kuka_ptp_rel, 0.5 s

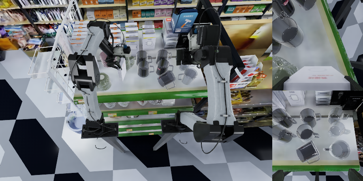R joints -5 61 79 -69 -4 -4, 259 -241 296, 64 1 -77, 1 -100 -1, 92. L joints -9 116 110 -93 34 101, 335 83 179, -21 -53 -82, -95 30 4, 78. Camera -188 23 827, 47 -2 -88, -6 -100 -1

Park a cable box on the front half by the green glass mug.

R: GRIP(92.2)
L: PTP_REL {A1 -0.05, A2 0.30, A3 -5.68, A4 4.89, A5 -0.16, A6 2.18}
L: GRIP(71.6)
